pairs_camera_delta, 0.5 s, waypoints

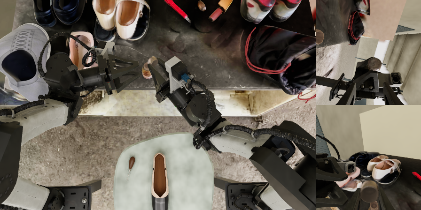R -7 -109 626, -61 -78 14, 79 -57 24, 26. L -62 -96 628, 97 -21 10, -1 -47 -88, 41. Camera 1251, 1 -24 -97

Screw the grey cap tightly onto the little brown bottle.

R: position x=+0 y=-2 z=-8 rotation rx=+1.1 ry=-1.0 rz=+0.3 grip=-7 | L: position x=+2 y=-11 z=-13 rotation rx=+3.0 ry=+0.2 rz=-1.5 grip=+1
